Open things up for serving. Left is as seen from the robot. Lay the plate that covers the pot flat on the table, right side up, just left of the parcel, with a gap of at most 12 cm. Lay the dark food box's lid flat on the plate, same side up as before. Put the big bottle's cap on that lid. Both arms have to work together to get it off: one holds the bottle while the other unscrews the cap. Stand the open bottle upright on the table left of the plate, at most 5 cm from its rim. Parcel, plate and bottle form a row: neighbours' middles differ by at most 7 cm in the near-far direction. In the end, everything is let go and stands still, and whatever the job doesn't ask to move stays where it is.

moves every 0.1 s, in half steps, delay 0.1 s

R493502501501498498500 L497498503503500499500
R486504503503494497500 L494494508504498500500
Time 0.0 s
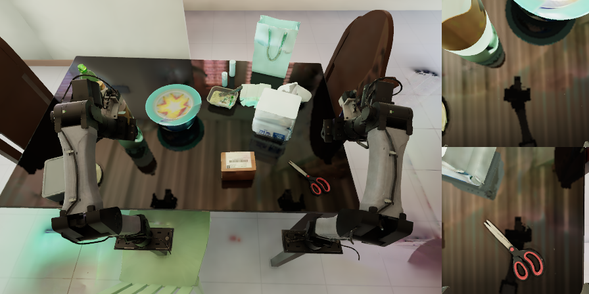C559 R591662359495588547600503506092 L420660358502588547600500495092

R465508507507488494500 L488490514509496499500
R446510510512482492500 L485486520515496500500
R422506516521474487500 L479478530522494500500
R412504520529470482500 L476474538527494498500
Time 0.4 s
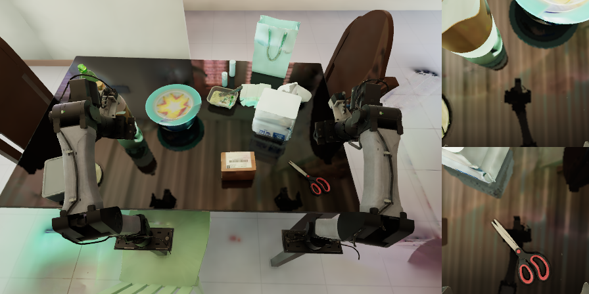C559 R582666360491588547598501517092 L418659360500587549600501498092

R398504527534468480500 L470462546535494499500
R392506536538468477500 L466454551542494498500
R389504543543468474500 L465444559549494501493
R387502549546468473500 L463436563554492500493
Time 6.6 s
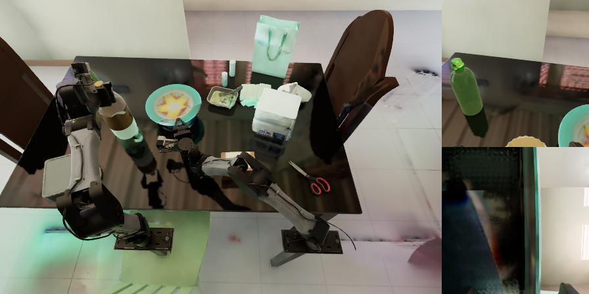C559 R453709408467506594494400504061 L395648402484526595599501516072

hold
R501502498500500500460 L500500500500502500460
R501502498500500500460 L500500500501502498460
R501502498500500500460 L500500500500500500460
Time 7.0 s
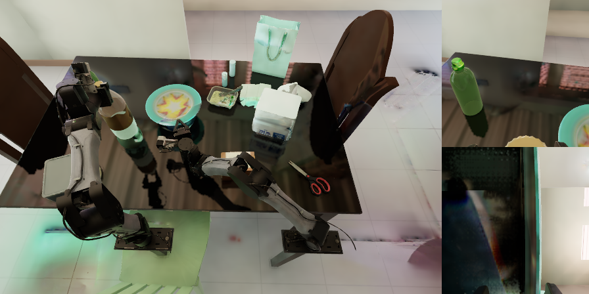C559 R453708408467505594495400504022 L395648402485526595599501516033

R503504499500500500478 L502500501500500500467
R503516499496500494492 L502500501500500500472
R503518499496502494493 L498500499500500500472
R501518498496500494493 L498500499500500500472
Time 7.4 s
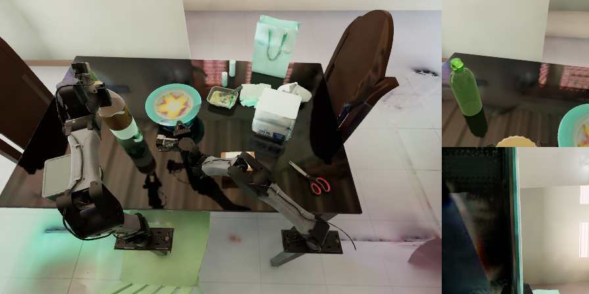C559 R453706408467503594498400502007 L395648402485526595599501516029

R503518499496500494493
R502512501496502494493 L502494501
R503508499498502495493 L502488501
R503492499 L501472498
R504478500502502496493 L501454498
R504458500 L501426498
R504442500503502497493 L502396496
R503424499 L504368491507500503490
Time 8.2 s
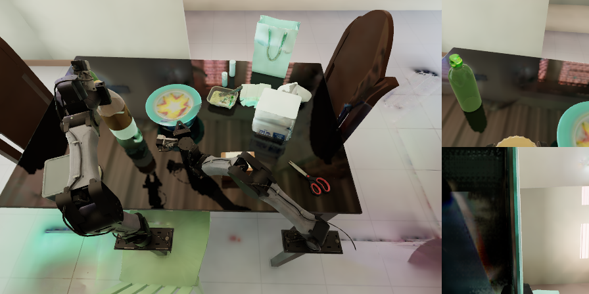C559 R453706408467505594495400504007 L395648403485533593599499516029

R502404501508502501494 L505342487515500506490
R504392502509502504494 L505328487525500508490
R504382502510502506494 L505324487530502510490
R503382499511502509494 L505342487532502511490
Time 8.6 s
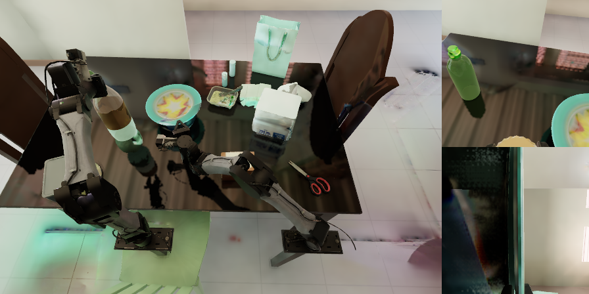C559 R453705408467509594491401506007 L395639403486540591599497516029

R503382499513502510494 L505360487531500513490
R502386501514502512494 L503382486530500512490
R504388502515502515494 L503390488530500512490
R504390502515502515494 L504388491531502513490
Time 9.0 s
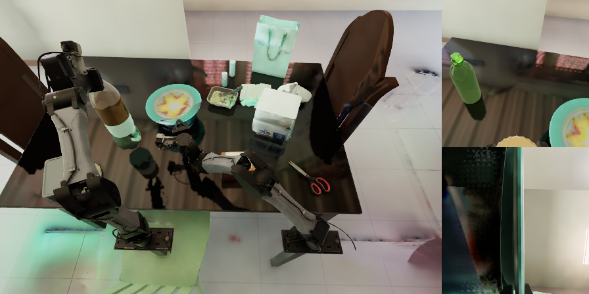C559 R453704408468511594489401508007 L395637402487542590599497516029

R504390502515502515494 L504380491536502513490
R502390501517502516494 L504374491538500513490
R502392501517502516494 L502370490539500516490
R502394501517502518494 L501376492537500515490
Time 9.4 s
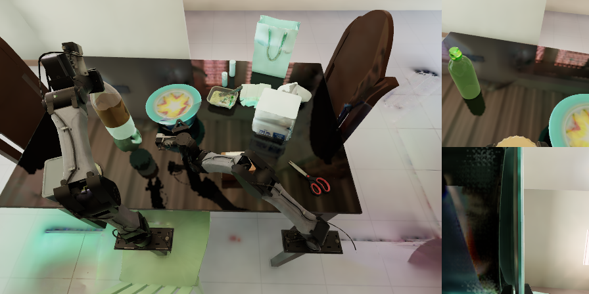C559 R453703408468512594487401508007 L395636402487541590599497516029

R501398503516500519494 L501392492533500514490
R501406503515500521494 L500416494528500511490
R499416502515500521494 L500438494522500509490
R500440500512500518494 L503454493517500507490
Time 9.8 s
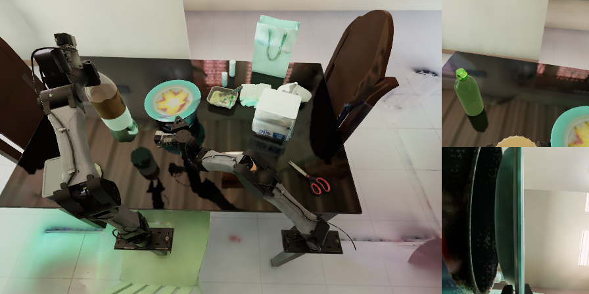C559 R453695408467508594489401505007 L395627402485533593599499516029

R500466500507500514494 L502464494513500505490
R502490501505500509494 L503474497509500504490
L502488501
R500506500
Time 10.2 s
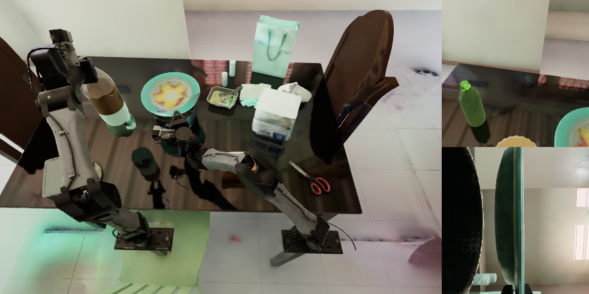C559 R453689408467502594495400501007 L395622402484527595599500516029

R500510500 L500504504
R500514500 L501506503
R500518500 L501506503
R500518500 L501506503
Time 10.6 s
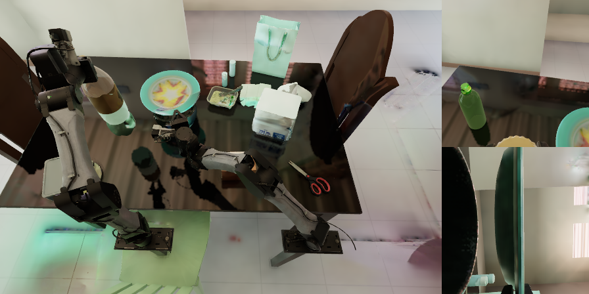C559 R453688408467501594496400500007 L395622402484527595599500516029

R500518500 L501506503
R500518500 L501506503
R498518499 L499506502
R498516499 L499506502
R500516500 L499506502
R502518496 L499506502
R504518491 L499506502
R509520473497498497494 L499506502
R514516460496496498494 L499506502
R521502433498494499494 L499506502
R522470410501490507494 L499506502
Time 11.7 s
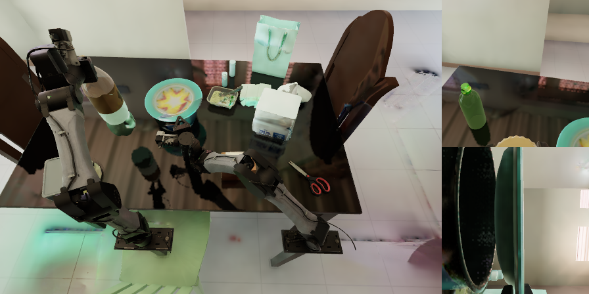C559 R456701404467509594488401505007 L395622402484527595599500516029

R527444381507488516494 L499504502
R531442366506486518494 L499506502
R537466353505486515494 L499504502
R544482351504488512494 L499504502
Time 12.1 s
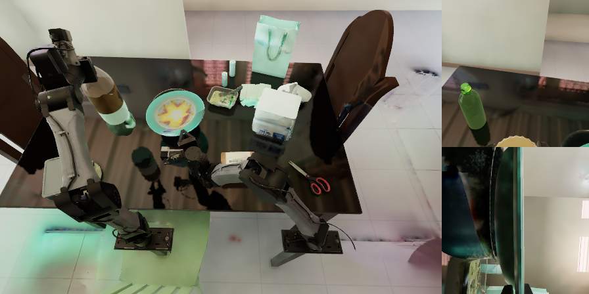C559 R461699384458509591488401504007 L395622402484527595599500516029

R550488356501490513494 L499504502
R555488360501492513494 L499504502
R554492369499492513494 L499504502
R553498377499494513494 L499504502
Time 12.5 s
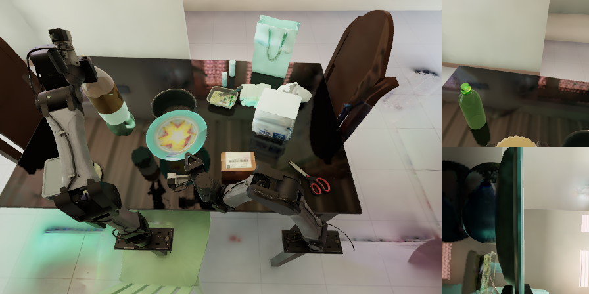C559 R468703359450510586487401504007 L395622402484527595599500516029

R546502398499496513494 L506502500498502499490
R543504416497498512494 L513500499498504499490
R532512448496502509494 L533494498498508499490
R527518472496504509494 L552488495498514499490
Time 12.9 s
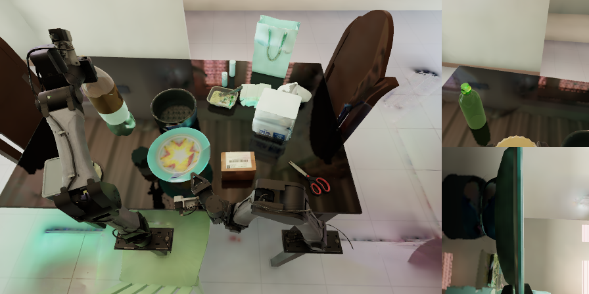C559 R472707343445510583487401504007 L395622402485527595599500516029

R519538491493506506494 L584480491498520499490
R516568498491506501494 L604470484498526499490
R512594496488506493494 L630462473500530500490
R510610496484504487494 L646450465502534501490
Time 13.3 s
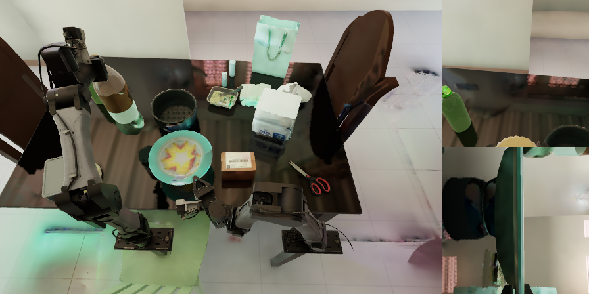C559 R473711342446510583492401507007 L409622404496528596600500504029

R509592495486504488494 L657452461502536501490
R508576497487502488494 L658452457502534501490
R506566496489502489494 L654460457503532499490
R506562496490502487494 L649470459501528498490
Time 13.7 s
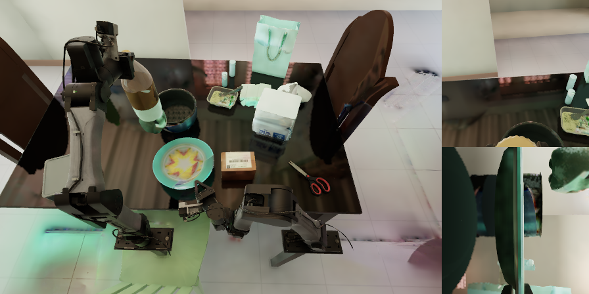C559 R474718342446514583492401512007 L437617402519527594598501480029

R506554496493502486494 L643482463498524499490
R504546495495502487494 L638488468498522499490
R503542497495502487494 L636500480498522499490
R503542497497502486494 L635514493496520498490
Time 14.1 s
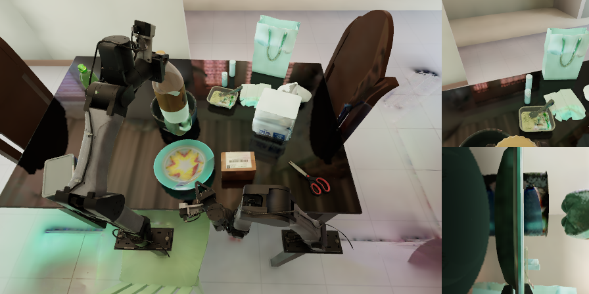C559 R474720342447515583492401513007 L464615395537526589592501461029

R503542497497502486494 L637528509496518500490
R503540497497502486494 L642532517498518499490
R503534497496502488494 L643528520501518498490
R502520496499502493494 L640520516506518496490
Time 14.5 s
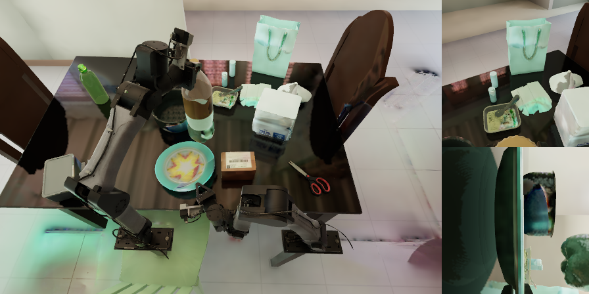C559 R475723342447518583489402514007 L488623394550531581585500447029

R503514499 L626512515507516494490
R504514500499500493494 L611508513509514493490
R503514499498498495494 L585506513509508493490
R503514497498498495494 L564508513509504493490
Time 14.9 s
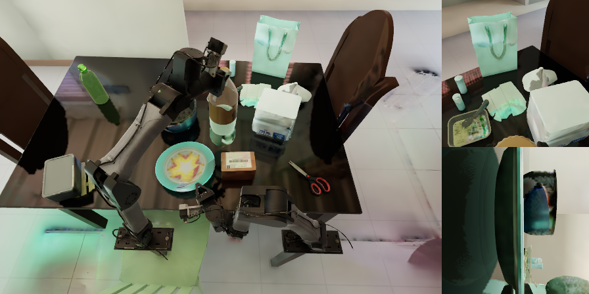C559 R475723342448518583489402514007 L508630394559531574578500438029

R503514499498498495494 L536518513507500494490
R503514499498498495494 L518538514506496496490
R503514499 L507564516
R503514499498500495494 L500568506
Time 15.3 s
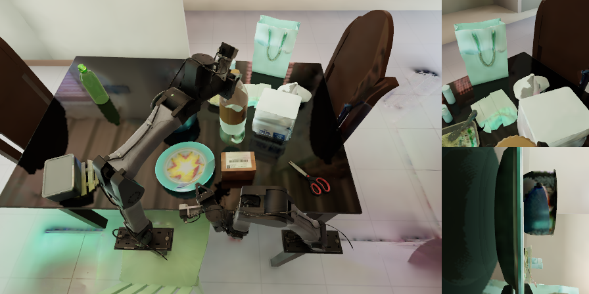C559 R475723342448518583489402514007 L513638396561529574577500436029

R503514497 L493540497503496497490
R503512499 L491502490510498491490
R503512499 L490482487510498491490
R503512499 L492488488507498494490
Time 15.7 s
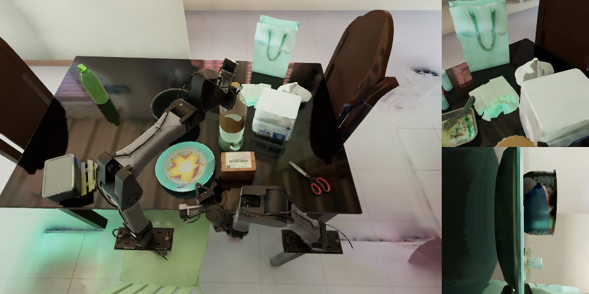C559 R475723342448518584489402514007 L513648397560530574577500437029

R503512499 L491488490504498495490
R503512499 L491488490
R503512499 L492486488
R503512499 L490486487
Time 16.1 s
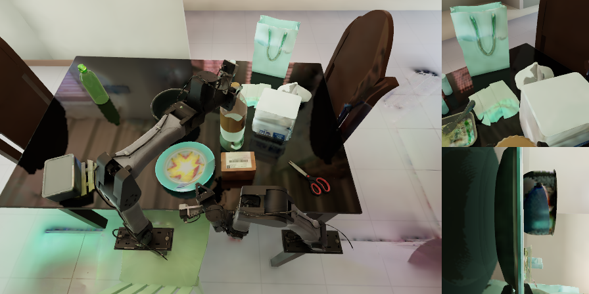C559 R475723342448518584489402514007 L514648397561528574577500437029

R503512499 L490488487
R503512499 L490488487
R503512499 L491488490
R503512497 L494488493
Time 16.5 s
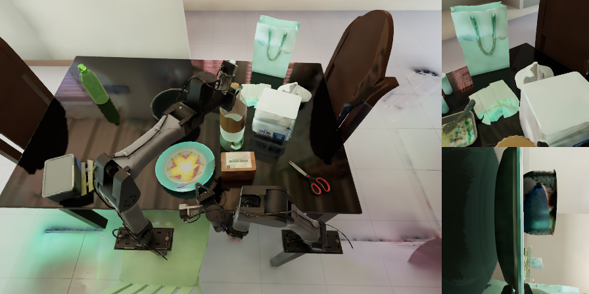C559 R475723342448518584489402514007 L513648397561528574578500437029

R503512499 L496488494
R503512499 L496490494
R503512499 L497492497
R503512499
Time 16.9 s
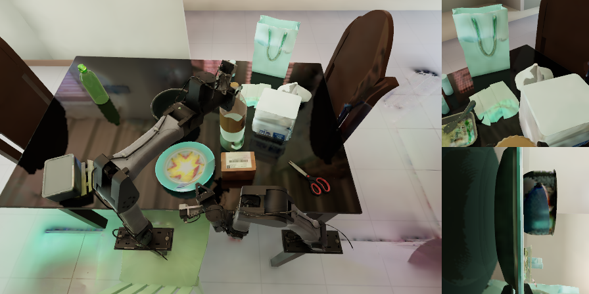C559 R475723342448518584489402514007 L513646396561526575578500437029

R503512499
R503512499 L500504500
R503512499
R503512499
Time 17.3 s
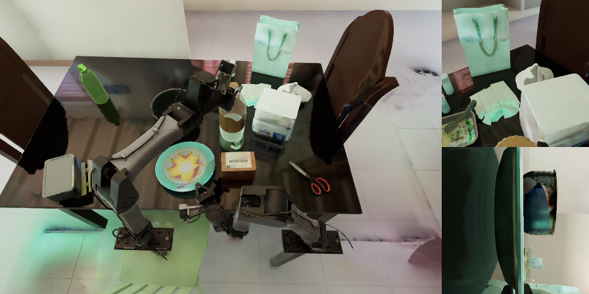C559 R475723342448518584489402514007 L512646396560527575578500437029

R503512497
R503512497
R503512499
R503512499
R503512499
R503512499498498495519 L502500501
R503512499498498495519 L502502501
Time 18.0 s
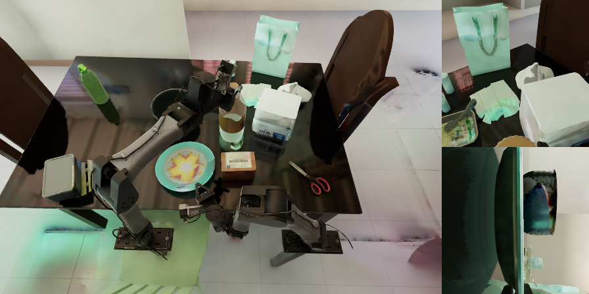C559 R475723342448518584489402514010 L512646396560528575578500437029

R503512499498498495531 L501504503
R503512499499500493517 L501508503
R503512499499500493526 L502510501
R503512499498500495518 L502514501
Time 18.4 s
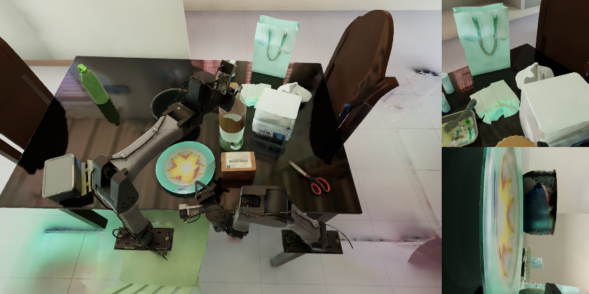C559 R475723342448518584489402514050 L512646396560528575578500437029

R503514499499498493509 L501516503
R503516497499498493500 L501514503
R503518497499498493500 L501508503503500499516
R503518497499498493500 L502506501503500499516
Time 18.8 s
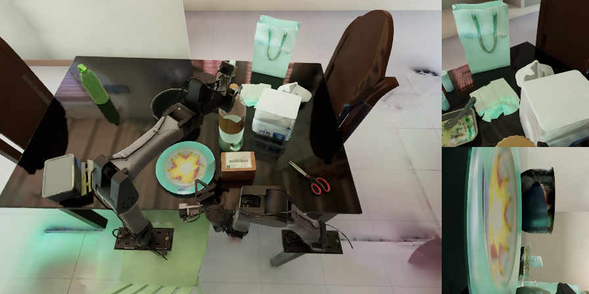C559 R475723342449517584490401514057 L512648396560528575578500437030

R503518497499498493500 L502506501503500499528
R503518497499498493500 L499548502490500509515
R503518497499498493500 L506602511476498521522
R503518497499498493500 L510632517470498526515
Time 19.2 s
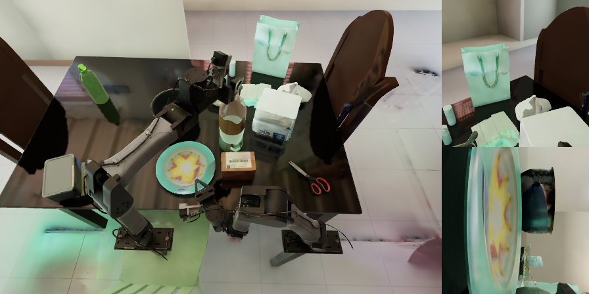C559 R475723342449517584490401514057 L512631394562509578578500437065

R505516493499498493500 L504628510470500526508
R509516489499498493500 L498618499470500525500
R513516479499498491500 L480580475475500520500
R518514473497496492500 L463538454483500515500
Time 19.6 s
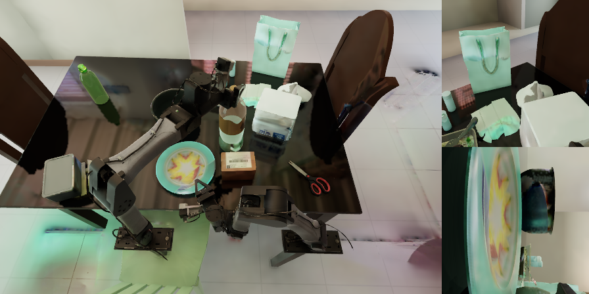C559 R475723342449517584490401514058 L512642395561518577578500438072

R525512460497496490500 L451518445485500511500
R532510453497496490500 L444498440487498505500
R534506454500500489500 L427502440486492498500
R536500461499502491500 L411526442478486495500
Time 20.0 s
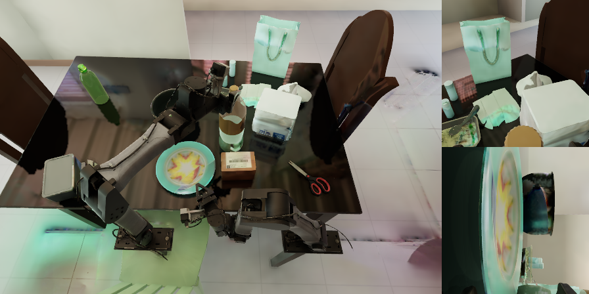C559 R476723335446518582490402515058 L506640388561519577579499438072

R536496469499504493500 L384552435470478490500
R537490478499504493500 L361558434464472483500
R534482490497508497500 L341562428462466476500
R530472501496510500500 L337560424462464471500
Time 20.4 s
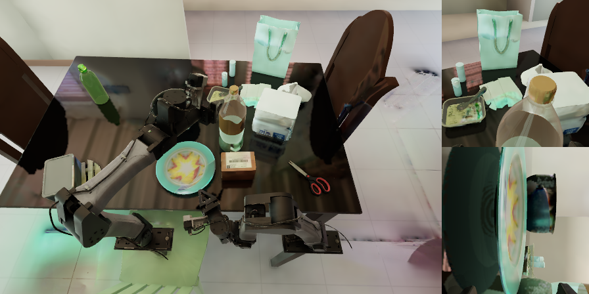C559 R480723331446521582487402516058 L488644378554521582584485448072

R529458514492514510500 L339566423461464469500
R528442522489516517500 L342576422462466467500
R530426532486520524500 L354584425459470468500
R532420539484522528500 L367588424459474468500
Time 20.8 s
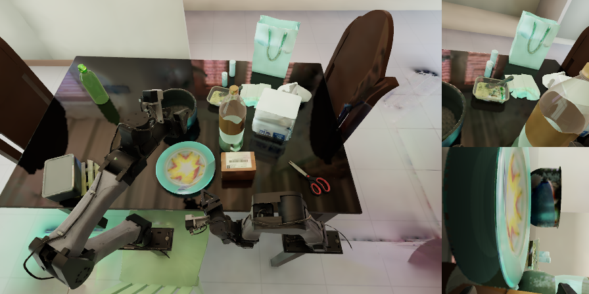C559 R481720331448524582491403523058 L461647368537519591589465471072

R539416553480526533500 L391584427461482469500
R541416558477530534500 L410586430462488471500
R540410560474532537500 L431584437464494472500
R534404559474532541500 L446582441466498473500
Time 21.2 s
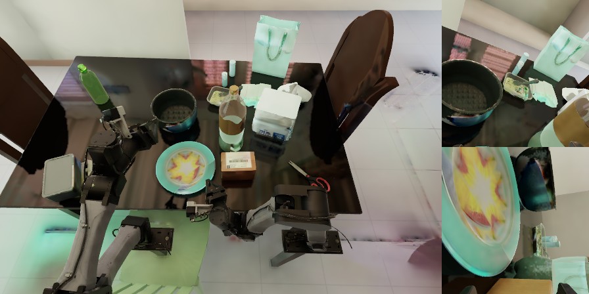C559 R486710338455528585508407535058 L440651361523520595586450490072

R533400561474532543500 L458576444468502474500
R537402563474532543500 L466572445470504473500
R538404561474532543500 L471568449473506472500
R536402560475532546500 L477568450475506472500
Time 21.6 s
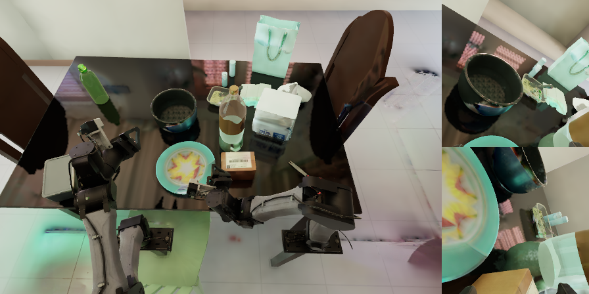C559 R490698347465531588533416543058 L427655355515524596581442502072

R537402558474532548500 L480564449477508471500
R538402559476532548500 L482560449480508470500
R541398558476534548500 L477560450481508468500
R541398558478534549500 L476560453482508465500
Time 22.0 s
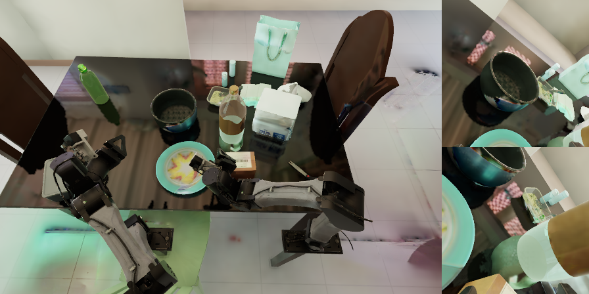C559 R493685357474536590558432544058 L415660349507528596576436513072

R542396556480536550500 L470556451486504460500
R544400555480536550500 L467542448493502460500
R545406553480536548495 L456532443498498458500
R543416552481536546495 L446528441501494455500
